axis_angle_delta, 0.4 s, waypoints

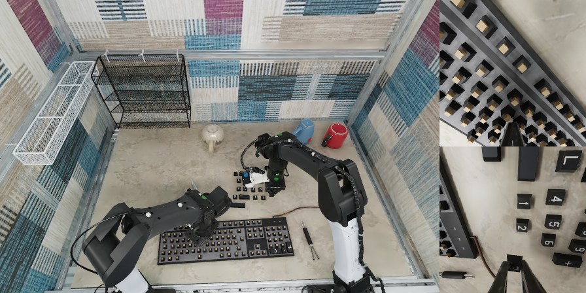R 339 -135 54, -18 0 -98, 98 -7 -17, 14. L 182 119 29, -3 1 -100, 74 -68 -3, 0. Camera -117 55 899, 63 0 -78, -2 -100 -2

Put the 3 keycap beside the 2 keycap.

right position: 0.6 0.0 -1.8; rotation: 0.22 0.05 0.97 0.9; gripper: 0.0
left position: 0.4 -0.4 -1.6; rotation: -0.72 -0.50 0.48 1.2
